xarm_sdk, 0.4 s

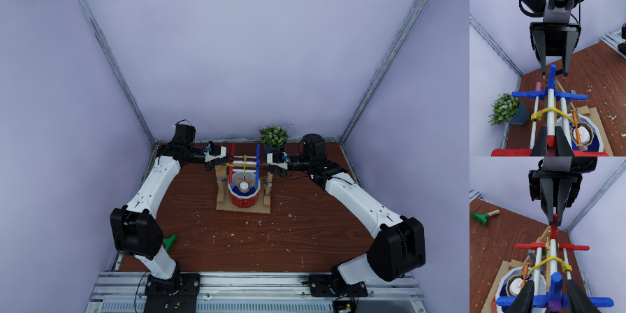R 339 -30 316, 19 95 -24, 89 -6 46, 37. L 351 85 327, 8 -96 -28, -90 6 -43, 10. Camera -104 50 895, 64 3 -77, 1 -100 -3
right.set_servo_cartesian([339.4, -29.9, 316.4, 118.0, -58.5, 144.3])
right.set_gripper_position(334)
left.set_servo_cartesian([351.4, 85.1, 327.3, -123.0, -58.8, -146.3])
left.set_gripper_position(92)

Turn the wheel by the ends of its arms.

right.set_servo_cartesian([343.5, -19.1, 319.7, 115.7, -57.7, 146.1])
right.set_gripper_position(0)
left.set_servo_cartesian([350.7, 84.9, 326.5, -123.8, -59.0, -145.7])
left.set_gripper_position(0)
